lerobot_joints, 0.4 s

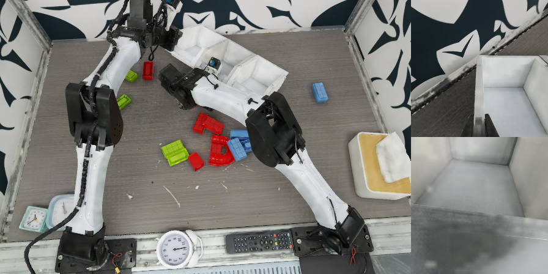R joints 44 149 128 -57 46 73, 471 -25 28, 59 -42 -69, -57 -82 1, 31. L joints -15 149 137 -26 23 15, 647 73 115, 61 -55 -57, -65 -76 3, 11. Camera -47 25 771, 43 -2 -90, -6 -100 0
{"right_j1.pos": 43.7, "right_j2.pos": 148.7, "right_j3.pos": 127.7, "right_j4.pos": -57.1, "right_j5.pos": 45.9, "right_j6.pos": 72.9, "right_grip.pos": 34, "left_j1.pos": -14.7, "left_j2.pos": 149.0, "left_j3.pos": 137.4, "left_j4.pos": -25.5, "left_j5.pos": 23.2, "left_j6.pos": 14.6, "left_grip.pos": 11}

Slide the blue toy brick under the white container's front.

{"right_j1.pos": 43.6, "right_j2.pos": 148.4, "right_j3.pos": 126.7, "right_j4.pos": -56.3, "right_j5.pos": 44.7, "right_j6.pos": 72.1, "right_grip.pos": 0, "left_j1.pos": -14.7, "left_j2.pos": 149.0, "left_j3.pos": 137.4, "left_j4.pos": -25.5, "left_j5.pos": 23.2, "left_j6.pos": 14.6, "left_grip.pos": 0}
